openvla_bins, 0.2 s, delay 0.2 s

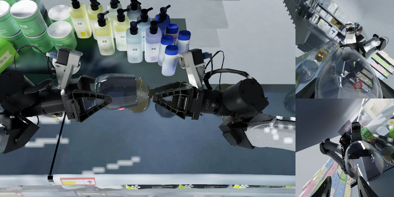R 17 -6 498, -97 -10 -22, -18 -26 95, 43. L -92 -14 522, 99 -15 3, 9 37 -93, 84. Camera 709, 2 -49 -87

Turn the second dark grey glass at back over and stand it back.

128 128 128 128 128 128 118 128 127 127 128 127 128 190
